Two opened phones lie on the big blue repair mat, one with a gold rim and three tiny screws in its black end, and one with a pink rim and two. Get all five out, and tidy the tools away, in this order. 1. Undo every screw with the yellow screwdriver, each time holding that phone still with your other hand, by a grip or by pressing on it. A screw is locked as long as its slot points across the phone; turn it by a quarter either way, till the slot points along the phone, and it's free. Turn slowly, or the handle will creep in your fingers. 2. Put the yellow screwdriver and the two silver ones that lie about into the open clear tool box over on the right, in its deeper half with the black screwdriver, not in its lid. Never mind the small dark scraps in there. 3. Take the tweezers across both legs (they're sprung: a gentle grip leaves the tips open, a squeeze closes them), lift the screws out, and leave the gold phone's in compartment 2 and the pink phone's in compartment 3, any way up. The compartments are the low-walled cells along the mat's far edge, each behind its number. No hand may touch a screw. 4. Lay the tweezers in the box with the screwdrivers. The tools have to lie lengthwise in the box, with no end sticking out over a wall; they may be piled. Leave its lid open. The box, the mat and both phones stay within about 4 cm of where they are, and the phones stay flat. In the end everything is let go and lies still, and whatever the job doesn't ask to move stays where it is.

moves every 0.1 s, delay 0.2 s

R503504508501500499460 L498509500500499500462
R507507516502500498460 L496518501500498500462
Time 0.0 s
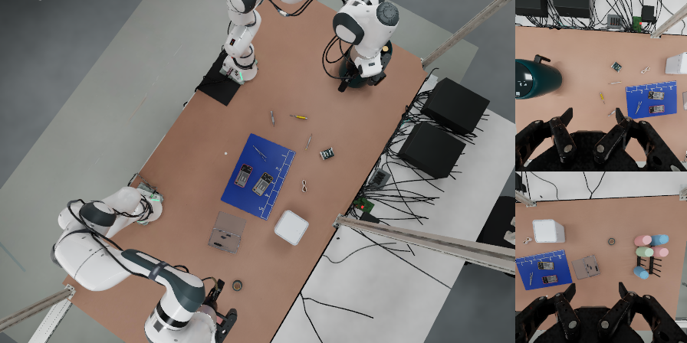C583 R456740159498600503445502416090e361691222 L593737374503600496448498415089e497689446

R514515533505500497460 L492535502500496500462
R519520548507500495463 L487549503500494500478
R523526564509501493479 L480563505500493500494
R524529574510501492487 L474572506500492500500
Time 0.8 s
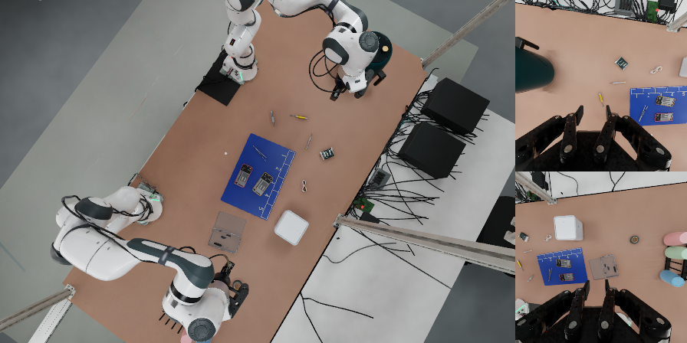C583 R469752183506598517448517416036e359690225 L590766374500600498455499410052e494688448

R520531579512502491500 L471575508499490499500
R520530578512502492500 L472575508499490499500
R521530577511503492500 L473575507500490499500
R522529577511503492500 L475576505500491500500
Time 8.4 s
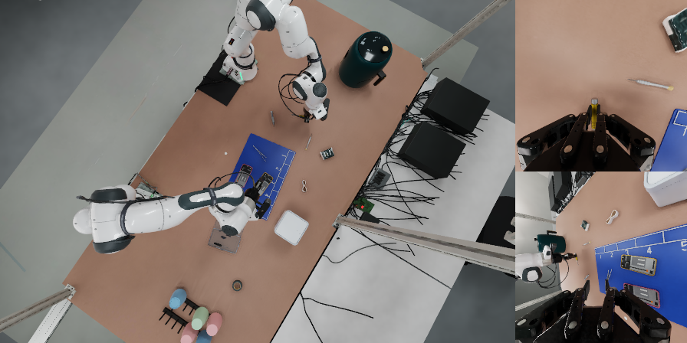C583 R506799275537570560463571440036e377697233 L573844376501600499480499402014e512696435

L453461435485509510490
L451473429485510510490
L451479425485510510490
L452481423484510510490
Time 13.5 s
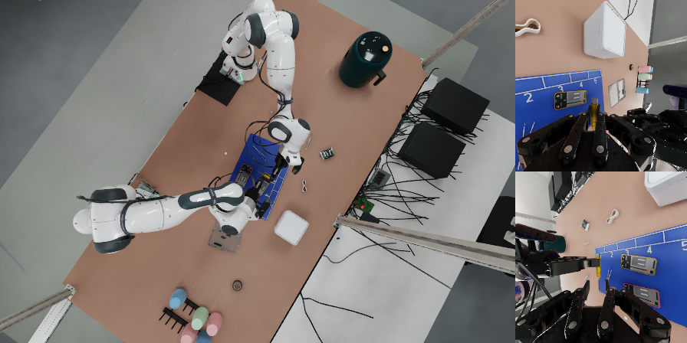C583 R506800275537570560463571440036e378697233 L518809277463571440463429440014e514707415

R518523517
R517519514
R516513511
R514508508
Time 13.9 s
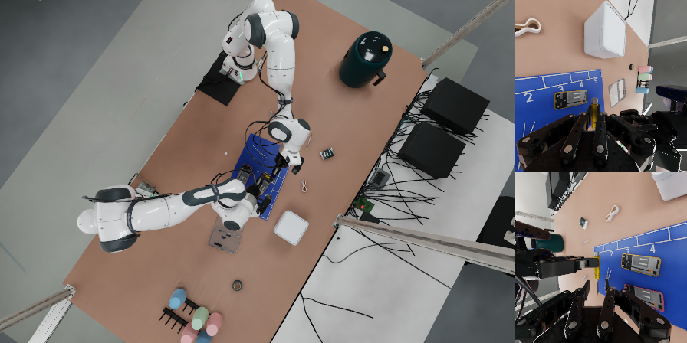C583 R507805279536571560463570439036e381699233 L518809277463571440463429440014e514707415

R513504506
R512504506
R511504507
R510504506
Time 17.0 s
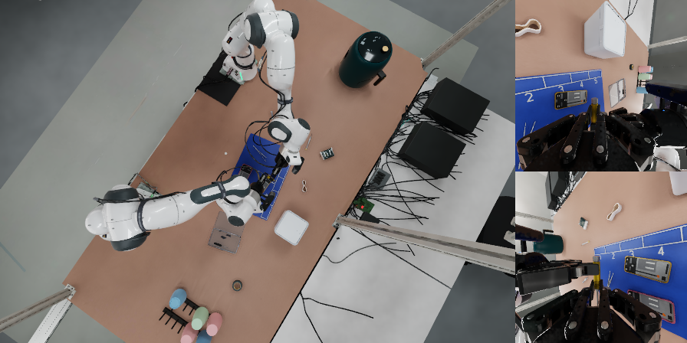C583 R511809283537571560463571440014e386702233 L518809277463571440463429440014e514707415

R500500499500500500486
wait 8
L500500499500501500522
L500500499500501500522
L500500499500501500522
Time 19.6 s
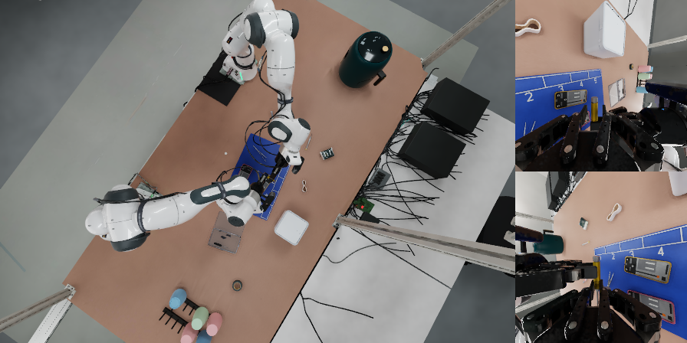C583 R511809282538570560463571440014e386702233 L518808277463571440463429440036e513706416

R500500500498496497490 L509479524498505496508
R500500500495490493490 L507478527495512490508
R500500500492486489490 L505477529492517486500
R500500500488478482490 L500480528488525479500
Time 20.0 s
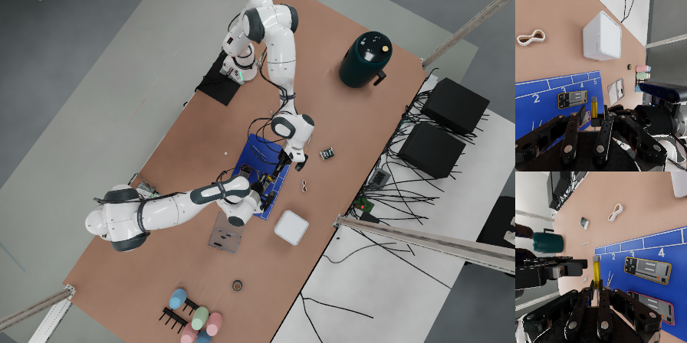C583 R511809282538570560467571438014e386702233 L522802281463571439457429444044e512703420

R500500500485471476490 L498483527484531474500
R500500499481464470490 L494489525481537469500
R501500497478459466490 L492492522480540465500
R501501496476457464490 L490497518479541464500
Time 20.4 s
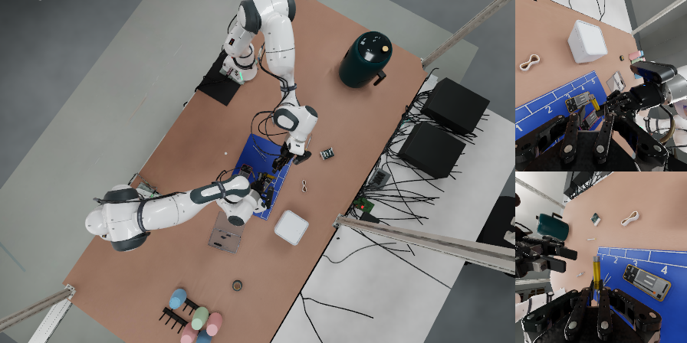C583 R511808283537570561496567425014e386702233 L523796287463570439432435467044e509698426

R502501495476457463490 L489499514479541464500
R502501496478460466490 L489500512481538467500
R502501496480463468490 L491500510482535470500
R501501496483470474490 L493499507485528475500
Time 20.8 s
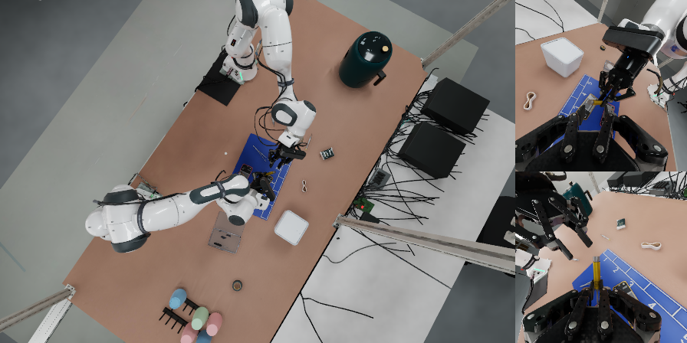C583 R511808284537570561552539424014e386702232 L520795291463570440408464515044e506696430

R501501495486475479490 L495499506488522480500
R501501495489483485490 L497499505492515486500
R501501495492488490490 L498499504494510490500
R501501496495493494490 L500498503496505494500
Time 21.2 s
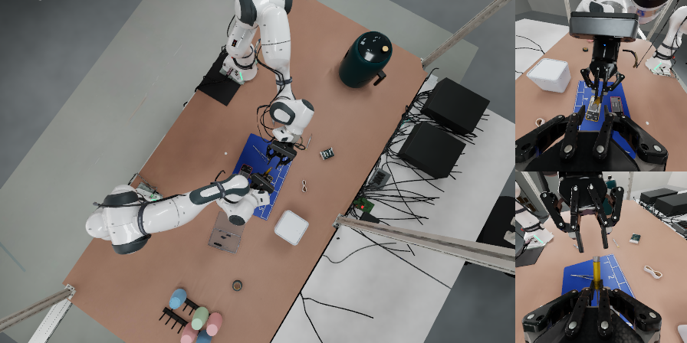C583 R511808284537570561580509441014e387703230 L518795293462571440412491546044e506695431

R500501496497496497490 L500498503498502496500
R500501496 L501498502
R500502496 L501498502
R500502496 L501499502
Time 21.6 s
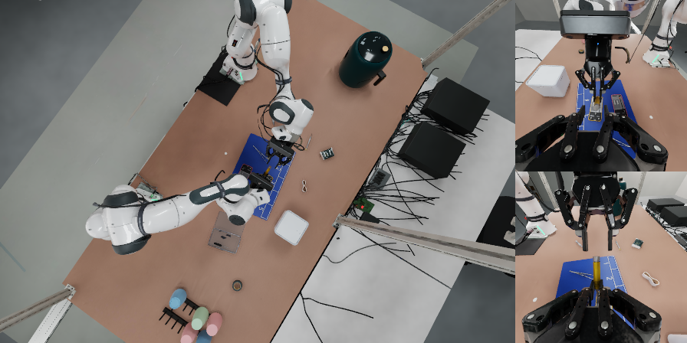C583 R511808284537570561585501447014e387703230 L518795293462571440415498552044e505695431

R500502496 L501499502
R501502495 L501499502
R501501495 L501499502
R501501496 L501499502
R500501497 L501499502
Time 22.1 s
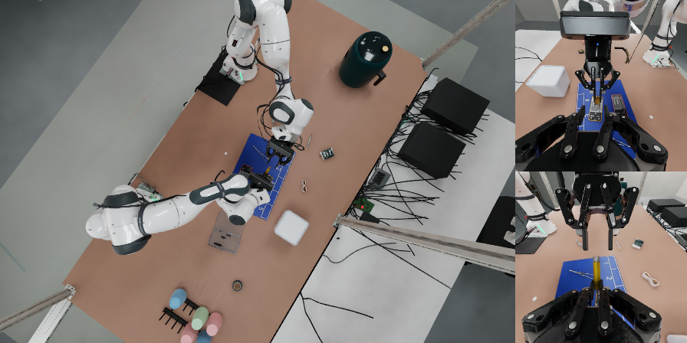C583 R511808283537570561585500448014e387703230 L518795293462571440415499552044e505695431

R500501498
R500501498
R500501498
R500501497
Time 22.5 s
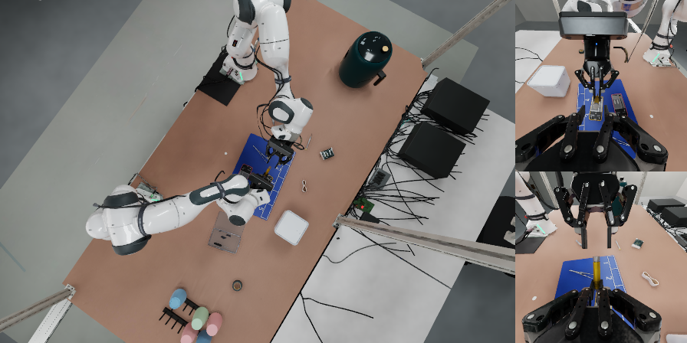C583 R511808283537570561585500448014e387703230 L518794294463571440415500552044e504694432

R500501497
R500501498
hold
hold
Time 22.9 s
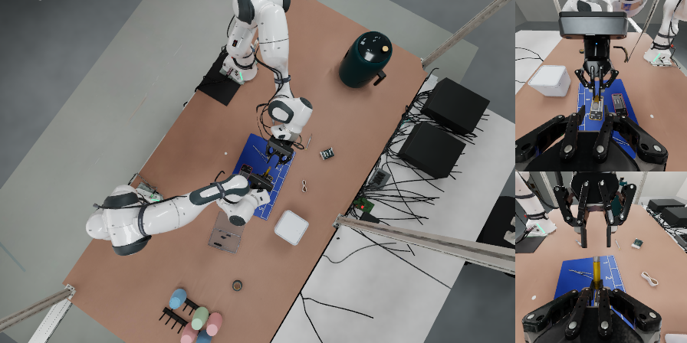C583 R511809283537571561585500448014e387703229 L518794294463571440415500552044e504694432

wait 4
L498505497
L497510496
L493517490
L489523484
L486527478
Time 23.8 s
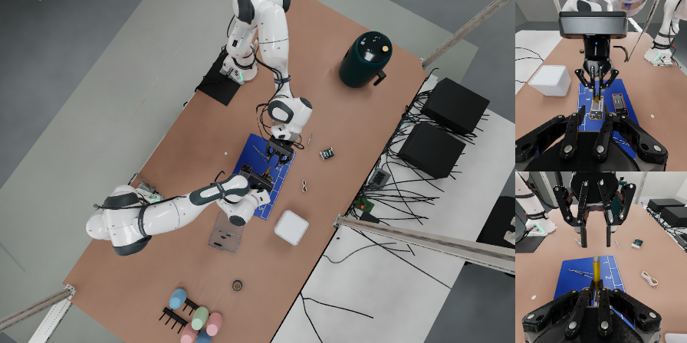C583 R511809282537571560585500448014e387703229 L518795294464571440414500552044e504694432

L485529475
L489524477
L494517480
L498512483
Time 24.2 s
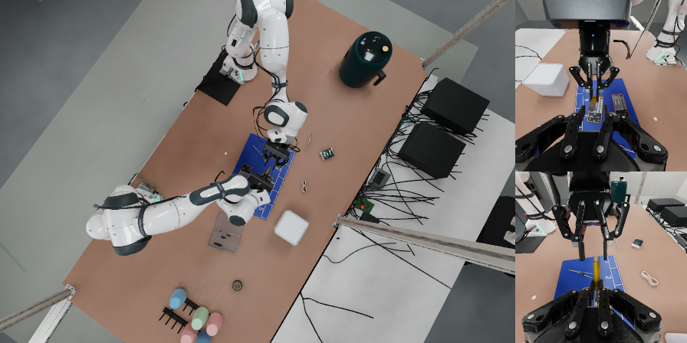C583 R511809282537571560585500448014e387703229 L514801291465571439414500551044e507697429

L500510485
L500509487
L498510487
L498509488
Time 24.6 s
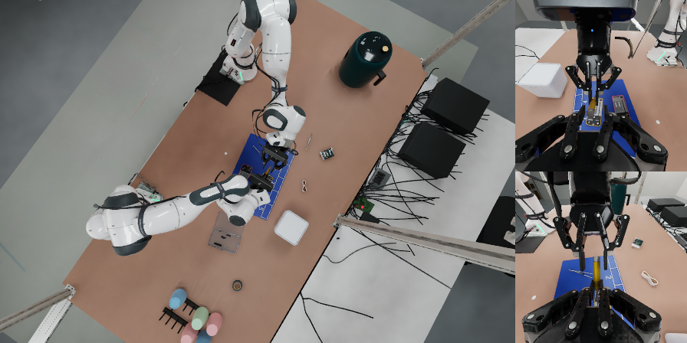C583 R511809282537571560585500448014e387703229 L513803288464571439414500551044e510699426

L499508489
L500507490
L501506491
L500506492
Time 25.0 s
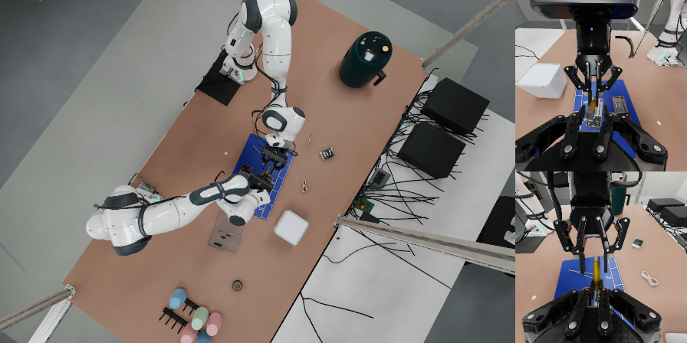C583 R511809282537571560585500448014e387703229 L512804287464571439414500551044e511700425

L499504494
L499503496
L499501498
hold
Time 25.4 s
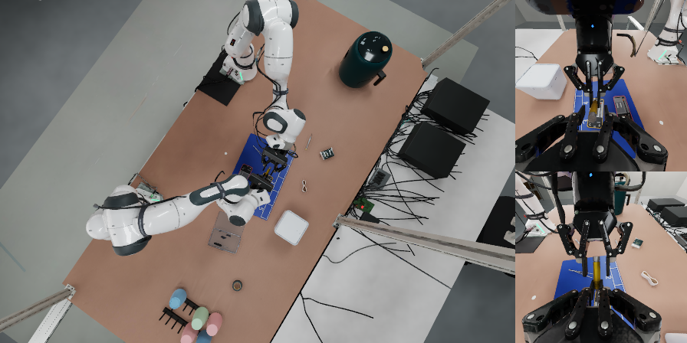C583 R511809282537571560585500448014e387703229 L512806286463571440415500552044e513701424

hold
hold
hold
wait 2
L500501499500500500460
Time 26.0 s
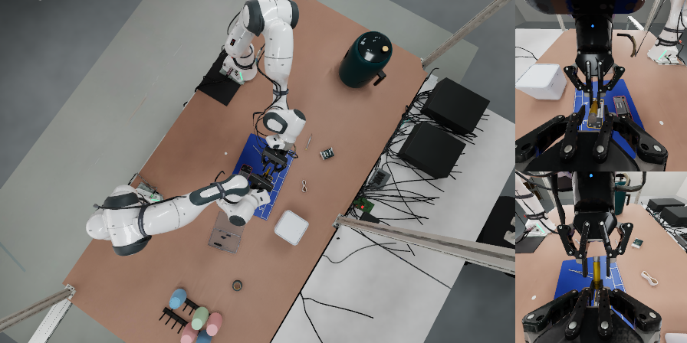C583 R511809282537571560585500448014e387703229 L512806286463571440415500552044e513701423

L500501499500500500460
L500501499500500500460
L500500500500500500471
L500500500500500501485
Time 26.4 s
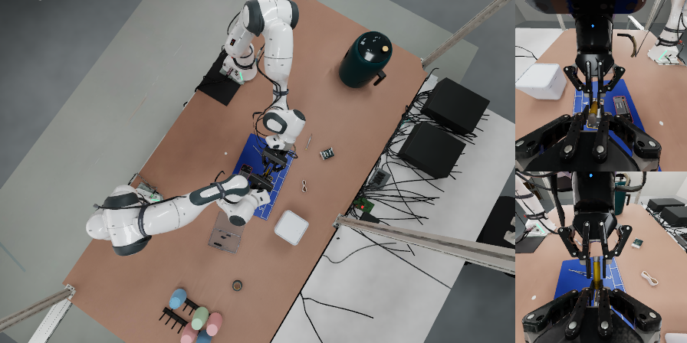C583 R511809283537571560585500448014e387703229 L512806285463571440415500552015e513701423

L500500500500500501485
L500500500500500501485
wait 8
R500499501500500500522
R500499501500500500522
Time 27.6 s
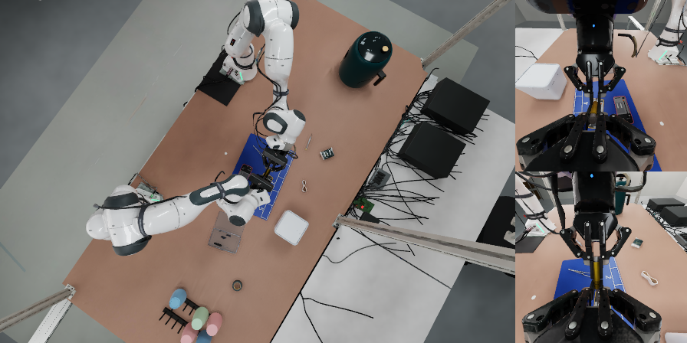C583 R511809282537571560585500448014e387703229 L512806285463571440415500552015e513701423

R500499501500500500522
R500499500500500500514
hold
hold
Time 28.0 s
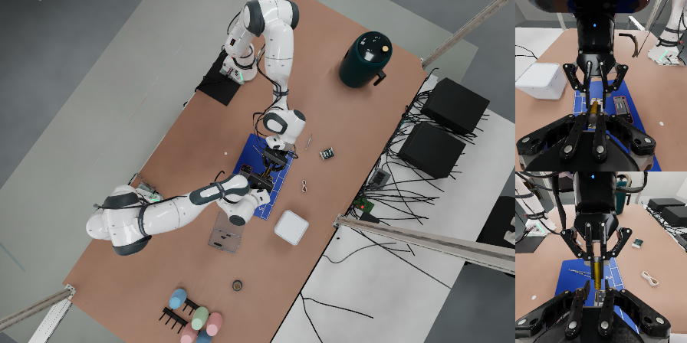C583 R511809283537571560585500448036e387703229 L513806285463571440414499552015e513702423

hold
hold
hold
hold
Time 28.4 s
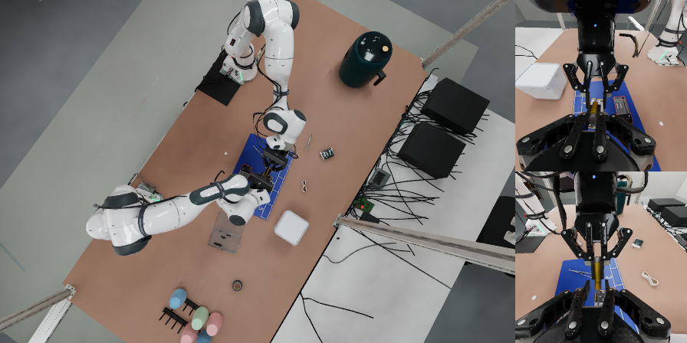C583 R511809283537571560585500448036e387703229 L513806285463571440414499552015e513702423

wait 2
R498497498
R497494495
R493489490
R490485487
R484479482
R480475479
R481489481501498501494 L501502500504497501490
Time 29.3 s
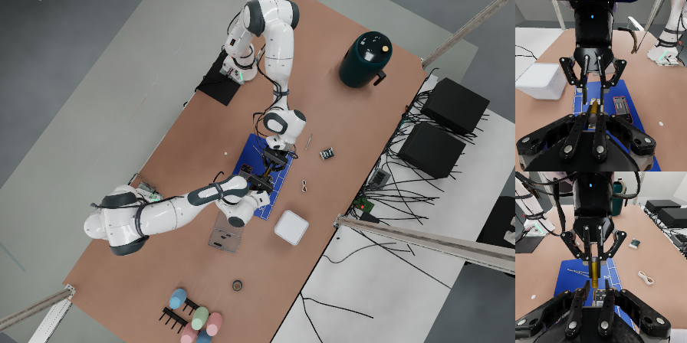C583 R512806280538571559585499447036e385701230 L512806285463571440415499552015e513702423

R483506485501496501494 L502505500508493502490
R483532487501494501494 L505510498516485505490
R485552487501490501500 L506513497523479507490
R486571483502488501500 L507514495527473507490
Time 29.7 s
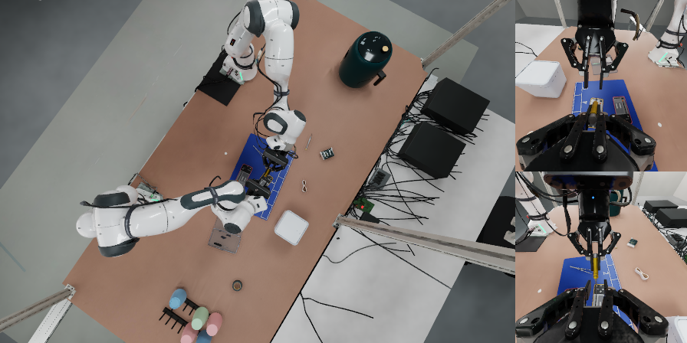C583 R508802274537572559585499447030e380699229 L513807285463572441413495549015e513702422

R493557489503490500500 L506508495521477504490
R495564487504489500500 L507509494523473504490
R498562490504489499500 L508511496524471504490
R502544495504491498500 L509511497521474503490
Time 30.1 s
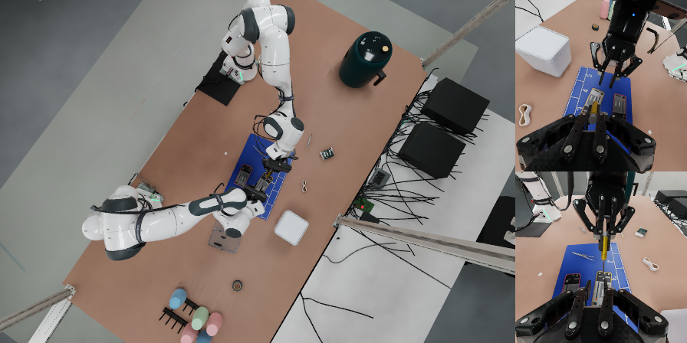C583 R502819268531574560589500454030e385702225 L514812284470582452405479524015e508703417

R504546496504491498500 L510513494523470502490
R507542500504491498500 L510519492524465500490
R508543502504491498500 L511525490527459499490
R509536504504492498500 L509528487527455497490
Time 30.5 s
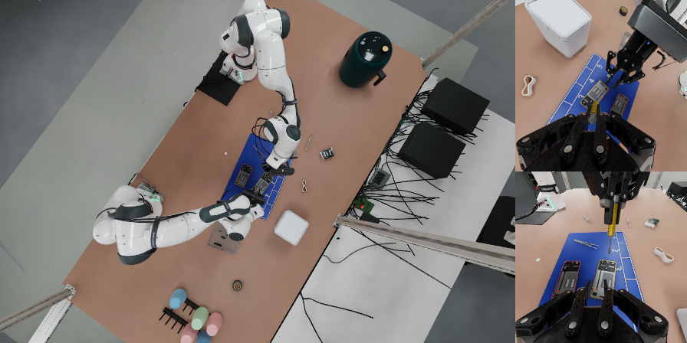C583 R499835264526574562592501461030e392709220 L516814285477591466404473490015e503704412

R509530505505493497500 L508530486526454494490
R509519505504495497500 L508529486523458492490
R509510505504496497500 L508527486519462490490
R508504504503497498500 L508525487513472491490
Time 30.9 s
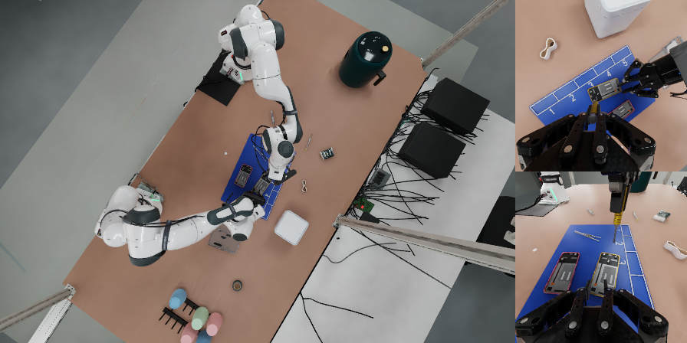C583 R499845264522573564594501466030e398715217 L518820286489598486420483442015e499710404

R507501504503497498500 L508524488509481492490
R506501504503497498500 L508519491505490493490
R505502505503498498500 L508514493503495494490
R505502505503498499500 L507509494501497495490
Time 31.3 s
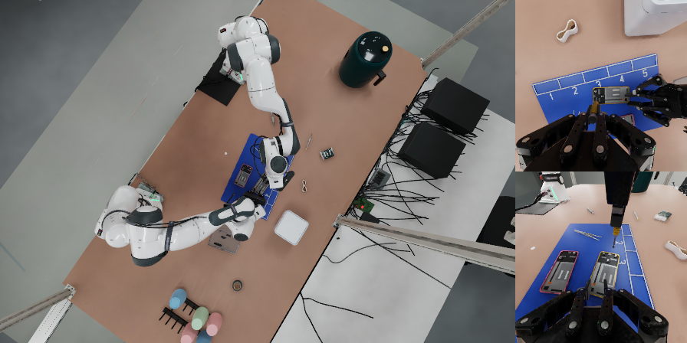C583 R500846264522573565594501467030e399717217 L517827284495600499439496421015e496718396

R504503505503498499500 L506506495501498495490
R504503505503498499500 L505505495500499495490
R504503505503498499500 L505505495500499495490
R504503505503498499500 L504506494500499495490
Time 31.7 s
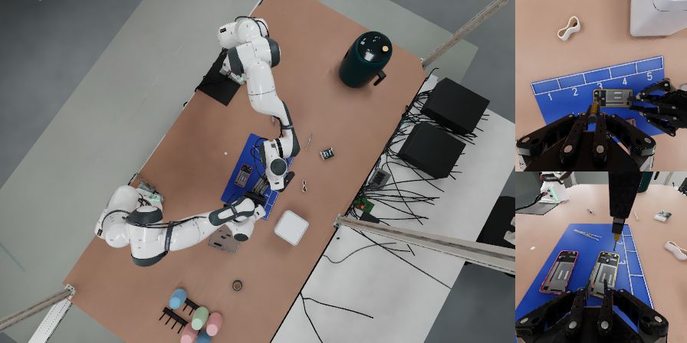C583 R500846264522573565594501467030e399717217 L518830284496600500441498419015e496720394

R504503505503498499500 L504507494500499495490
R505503504503498498500 L504506494500499495490
R505502503503498498500 L504506494500499495490
R504502502 L504505494500499495490
R502500502 L505504493500499495490
R502499501 L505504493500499495490
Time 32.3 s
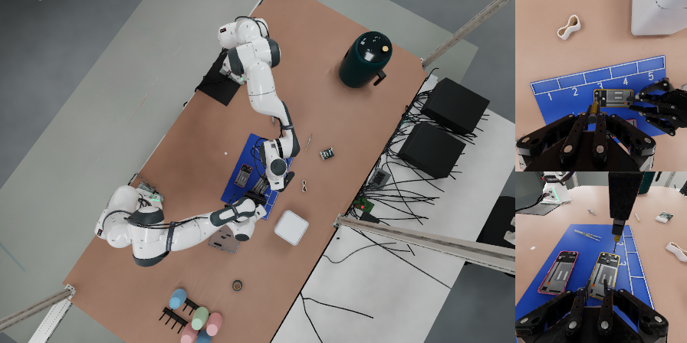C583 R500847265522572566595500469030e400718216 L518831284496600500441498419015e496720394

R501498501 L505503493500500495490
R501498501 L504503493500500495490
R501498501 L504503494500500495490
R501498501 L504504494500500495490
R501498501 L504504494500500495490
R501498501 L504504494500500495490
L504504494500500495490
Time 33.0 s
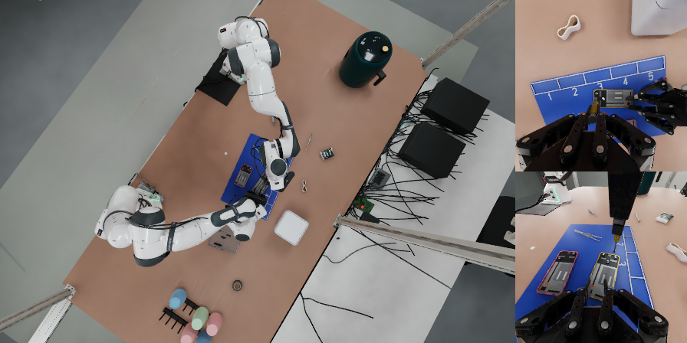C583 R501847265521571567595500469030e401718216 L518831284496600500441498419015e496720393

L504504494500500495490
L503503494500499496490
L502502494499499497490
L502501495
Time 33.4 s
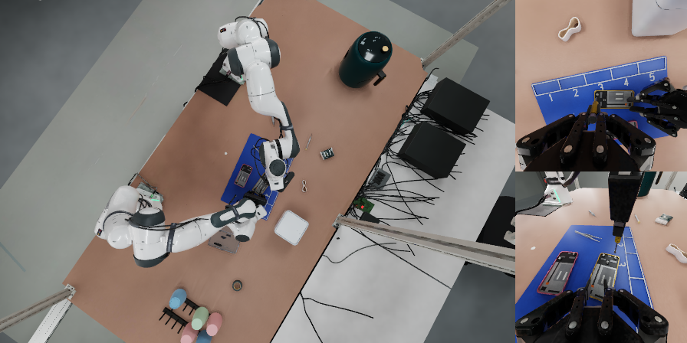C583 R501847265522571567595500469030e400719215 L519831284498600501441500419015e496721393

L503500497
L503500498
L503500498
L502500498
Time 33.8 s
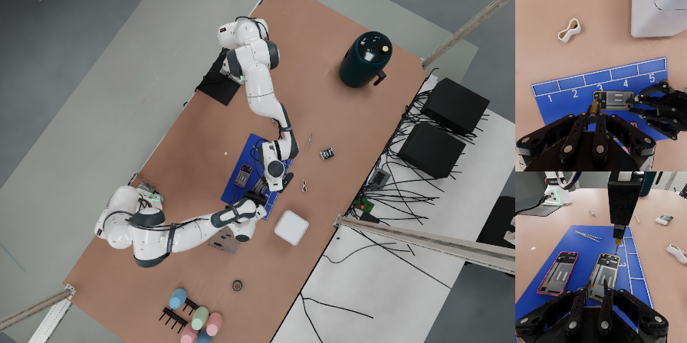C583 R501847265522571567595500469030e401719215 L519832283499600501441500419015e495721392

L502500498
L502500498
L502500498
L501500498
L501501499
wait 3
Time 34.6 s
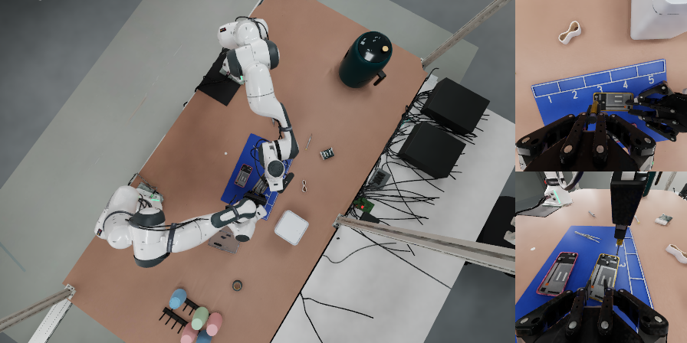C583 R501847265522570568595500469030e401719215 L520832283500600500442500419015e495722392

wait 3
R500503499 L499501501500498500490
R500506499 L499502502500497500490
R501509499 L499504502500496500490
R501511499 L499505503500495500490
R502513498 L499505503500495500490
R503513497 L499505504500495500490
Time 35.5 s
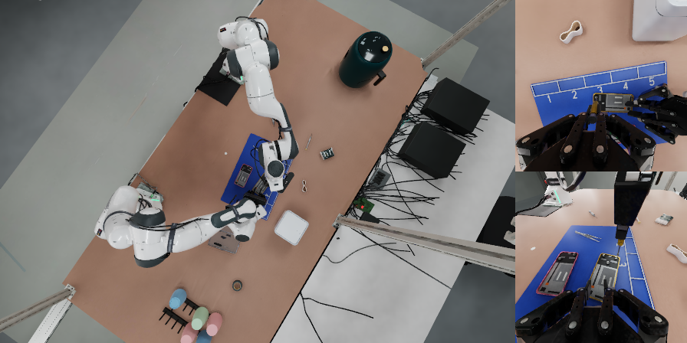C583 R501847265522570568595500469030e401719215 L520832282500600500444500417015e495722392

R504512497 L498504504500497501490
R504510497 L498503504
R503508497 L498502503
R503507497 L498502503
